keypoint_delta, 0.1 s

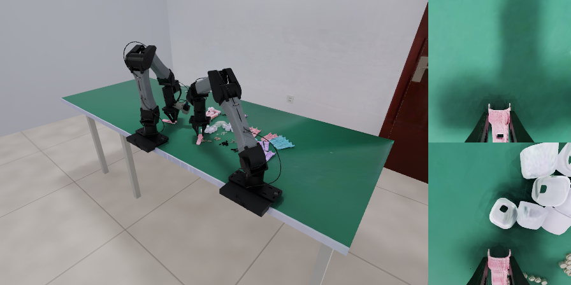R -77 599 1121, -1 100 6, 99 2 -10, 24. L -237 598 1294, 13 99 -8, -34 -3 -94, 24. Camera 618, -1 50 86, 100 1 0

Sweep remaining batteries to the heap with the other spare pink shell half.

R522492499518502503497499510 L502500499509499510502498490
